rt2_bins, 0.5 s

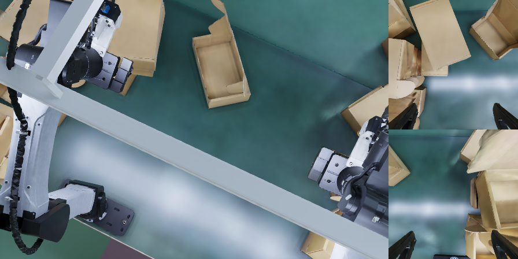R 285 -227 298, 43 3 -90, 5 -100 -1, 93. L 281 277 300, 46 -1 -89, 0 -100 0, 93. Camera 60 -22 1063, 22 10 -97, 43 -90 0

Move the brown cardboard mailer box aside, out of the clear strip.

0 139 174 126 129 122 138 13 136 132 120 121 130 128 0
